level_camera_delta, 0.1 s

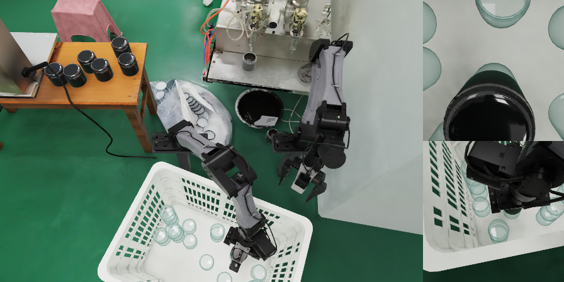R 257 855 267, -41 71 -57, -82 0 58, 89. L 113 1149 127, -11 97 -24, -90 0 43, 91. Camera 1302, 0 89 46, 100 0 0

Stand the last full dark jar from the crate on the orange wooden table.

R499498500499501500501 L500503501501498500501
